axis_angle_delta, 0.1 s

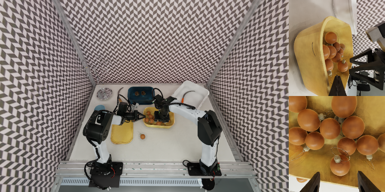R 295 -39 82, 1 15 -99, 1 -99 -15, 55. L 336 74 77, 16 -94 -31, -17 -34 92, 0. Camera -111 64 882, 63 1 -78, 1 -100 0

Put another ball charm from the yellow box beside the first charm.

right position: -0.1 0.1 -2.1; rotation: -0.60 0.72 -0.36 1.4; gripper: 5.3
left position: -0.3 0.2 -1.1; rotation: 0.58 0.75 0.32 2.8
